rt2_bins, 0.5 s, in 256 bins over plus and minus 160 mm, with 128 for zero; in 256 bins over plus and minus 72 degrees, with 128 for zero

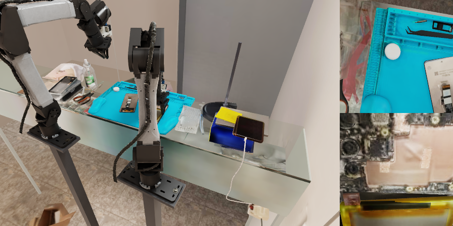R 311 -60 30, 0 1 -100, 14 -99 -1, 73. L 342 213 223, 42 11 -90, 25 -97 0, 13. Camera -332 -470 591, 71 37 -60, 47 -88 1

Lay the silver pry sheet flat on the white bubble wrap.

0 135 141 158 128 128 162 57 128 128 128 128 128 128 218
